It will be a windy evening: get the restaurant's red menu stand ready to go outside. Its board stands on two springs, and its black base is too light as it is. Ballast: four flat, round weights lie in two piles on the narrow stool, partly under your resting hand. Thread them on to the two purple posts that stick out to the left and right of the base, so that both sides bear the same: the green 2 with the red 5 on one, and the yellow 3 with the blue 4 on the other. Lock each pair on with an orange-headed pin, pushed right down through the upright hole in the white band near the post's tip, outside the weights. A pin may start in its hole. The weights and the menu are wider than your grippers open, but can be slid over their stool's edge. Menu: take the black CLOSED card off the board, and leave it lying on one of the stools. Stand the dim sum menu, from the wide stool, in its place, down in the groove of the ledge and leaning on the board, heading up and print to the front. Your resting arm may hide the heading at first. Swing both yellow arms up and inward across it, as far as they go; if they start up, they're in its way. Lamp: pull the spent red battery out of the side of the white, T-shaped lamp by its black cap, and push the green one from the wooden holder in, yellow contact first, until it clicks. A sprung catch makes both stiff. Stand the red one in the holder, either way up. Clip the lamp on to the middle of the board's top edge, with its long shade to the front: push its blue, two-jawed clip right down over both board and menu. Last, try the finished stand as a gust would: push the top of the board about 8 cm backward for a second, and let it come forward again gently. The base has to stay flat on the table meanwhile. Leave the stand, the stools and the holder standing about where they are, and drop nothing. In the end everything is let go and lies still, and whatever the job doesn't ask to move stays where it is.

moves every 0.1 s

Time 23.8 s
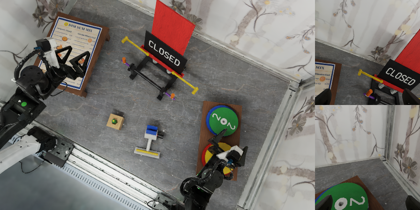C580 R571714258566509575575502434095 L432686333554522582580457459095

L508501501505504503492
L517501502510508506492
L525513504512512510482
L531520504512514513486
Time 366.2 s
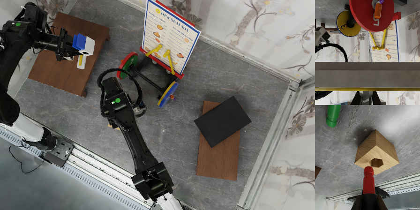C580 R452729278463592489540505409020 L436695336594534491509501600014

R504499490495501499490
R504499491495501499490
R503499493497501499490
R502499496
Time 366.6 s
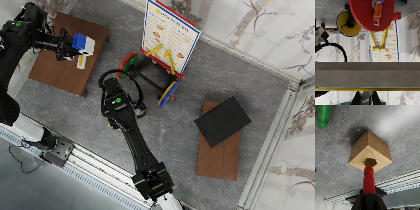C580 R452729276463592485540501408020 L436695336594534491509501600014

R501499498
R500497500
R500497501
R500497501
R500497501
R500497501
R500497501
R500497501
R500498501
R500497501
R500498501
R500498501
R500498501
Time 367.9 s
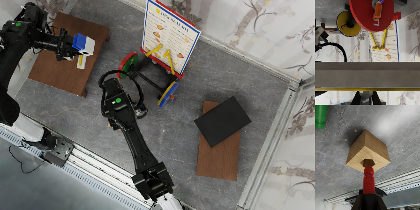C580 R453730275464592485539500408020 L436695336594534491509501600014

R500498501
hold
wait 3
R499504501499500502490
R499507501499500503490
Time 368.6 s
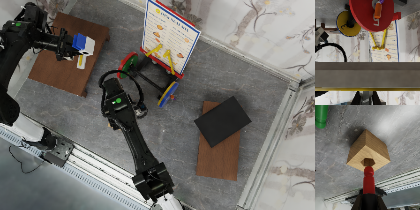C580 R453729275463592485539501408020 L436695336594534491509501600014

R498507502499500503490
R497505503500500503490
R495509503
R496516501
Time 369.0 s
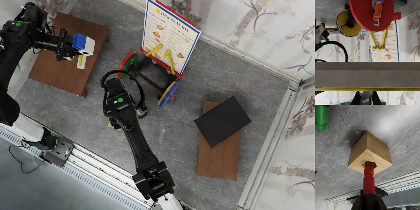C580 R453731276462591485538501408020 L436695336594534491509501600014

R497521500
R497519501
R496515503
R496511503
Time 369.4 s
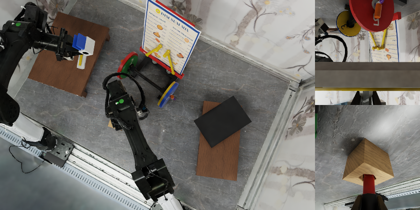C580 R453737275462591485538501408020 L436695336594534491509501600014

R496510502
R497511501500499501490
R498513500
R498513500
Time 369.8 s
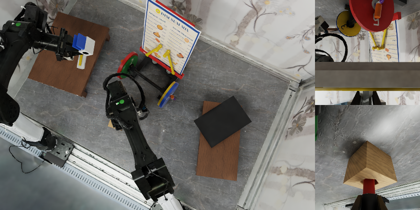C580 R453738276462591486538502408020 L436695336594534491509501600014

R498514499
R498512499
R498510500
R497508500499499500514
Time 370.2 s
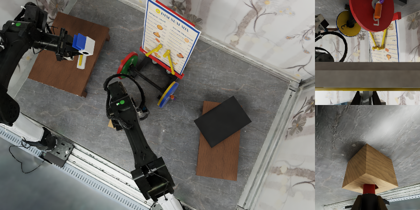C580 R453740276461591486538502408020 L436695336594534491509501600014

R498508499498499500513
R498508499498499500511
R498508499
R498508499
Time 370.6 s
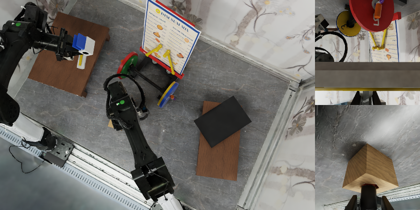C580 R453740276461591486538502408032 L436695336594534491509501600014

R498507499
R498507499
R499505499
R499502500
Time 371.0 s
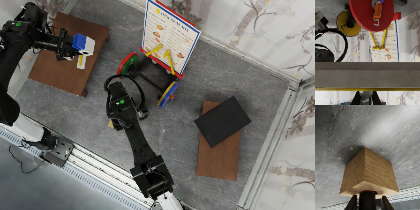C580 R453742275462591484538500408032 L436695336594534491509501600014

hold
hold
hold
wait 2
R503488499501497500500
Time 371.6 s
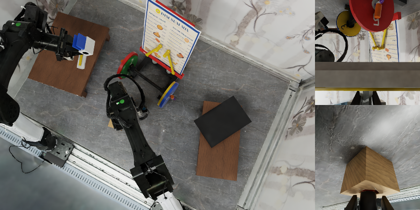C580 R453741276461591484539501408032 L436695336594534491509501600014

R506476498501494500500
R509472503506488500500
R512474506509484501500
R517484506511480500500
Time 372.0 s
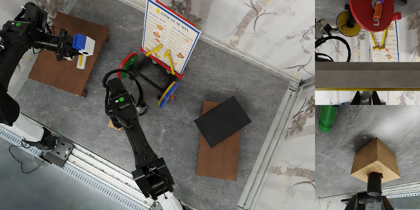C580 R453735278461591486549508413032 L436695336594534491509501600014

R519490507512478500500
R518493507514477499500
R517493508515476499500
R515493509516475499500
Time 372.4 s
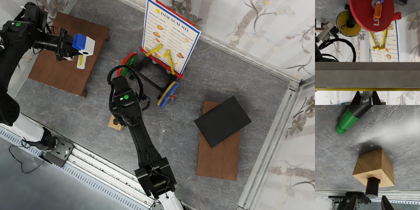C580 R457735280462592487567517427032 L436695336594534491509501600014

R514492510516475500500
R514492510516475500500
R513492511517475500500
R512492511517474500500
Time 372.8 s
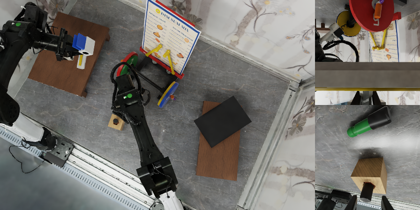C580 R461735282464593488581525448032 L436695336594534491509501600014

R511492511518474501500
R511492511517474501500
R511493511517474500500
R511493510517474500500
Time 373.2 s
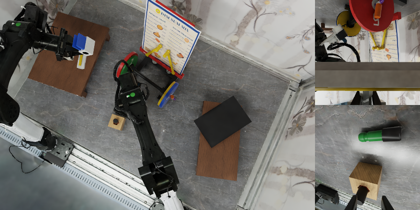C580 R463735284465593491591532473032 L436695336594534491509501600014

R510493509517474500500
R509494509517474500500
R510494509517475500500
R510493509517475500500
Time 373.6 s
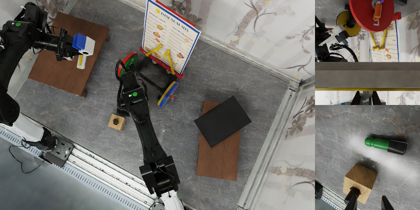C580 R465737286465594493594535500032 L436695336594534491509501600014

R510492509517475500500
R509491510517474500500
R509491509517474500500
R509491509517474500500
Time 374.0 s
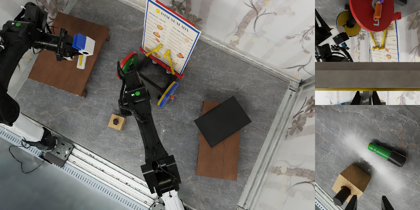C580 R467737288466594496590534527032 L436695336594534491509501600014

R509492509517474500500
R509492509516474500500
R508492509516474500500
R508493509516474501505
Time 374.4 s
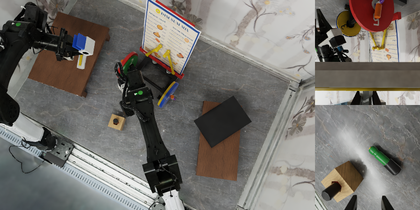C580 R469738290465594498579530553033 L436695336594534491509501600014

R507493509517474501505
R507494509516474501500
R506495508516474501500
R505494508516474501500
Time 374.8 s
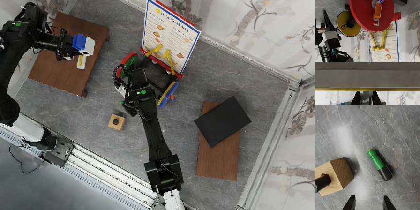C580 R471738293465594501563522574036 L436695336594534491509501600014

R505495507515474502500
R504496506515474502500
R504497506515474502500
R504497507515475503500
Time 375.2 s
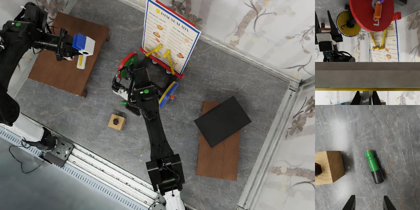C580 R473738295464593504542512590036 L436695336594534491509501600014

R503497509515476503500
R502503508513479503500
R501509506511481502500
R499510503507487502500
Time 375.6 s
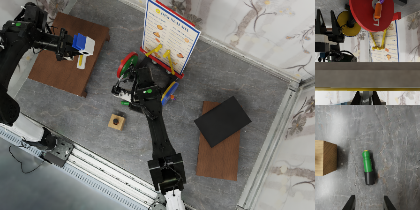C580 R474739298462592508523501597036 L436695336594534491509501600014

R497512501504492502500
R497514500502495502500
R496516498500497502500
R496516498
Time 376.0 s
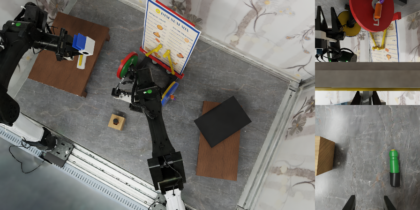C580 R473742299462592509518498598036 L436695336594534491509501600014

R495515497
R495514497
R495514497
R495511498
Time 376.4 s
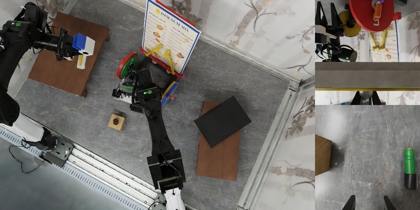C580 R473745299462592509518498598036 L436695336594534491509501600014

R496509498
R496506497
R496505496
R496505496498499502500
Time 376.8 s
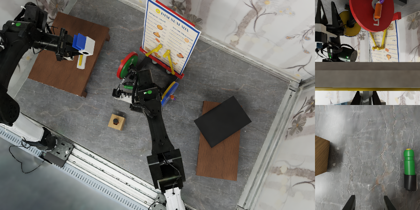C580 R473745299462592509518498598036 L436695336594534491509501600014

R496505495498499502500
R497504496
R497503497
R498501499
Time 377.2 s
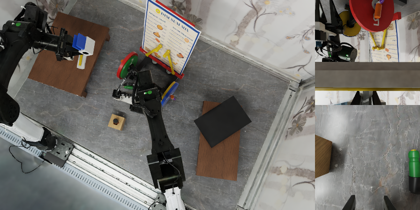C580 R473746298461592507518500598036 L436695336594534491509501600014

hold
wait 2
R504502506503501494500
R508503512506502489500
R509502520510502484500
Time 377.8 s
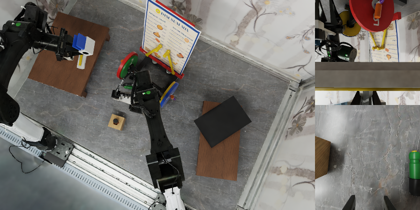C580 R472748299464593509517498599036 L436695336594534491509501600014

R510499526514503480500
R508494531516503480500
R507491532517503480500
R508491527514503485500
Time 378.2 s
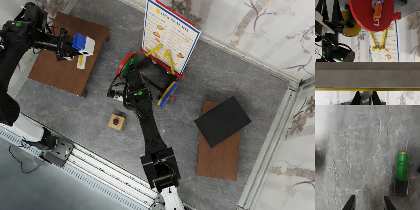C580 R472748304479596519514484598036 L436695336594534491509501600014

R509493524512503487500
R509495522510504488500
R507495523510503489500
R504494521510502490500
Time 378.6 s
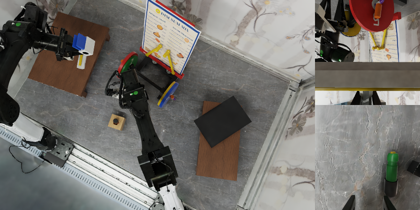C580 R472749307488596525512477596036 L436695336594534491509501600014

R504493519509502491496
R504493519509502491500
R505494520509503491500
R505493518508503493500
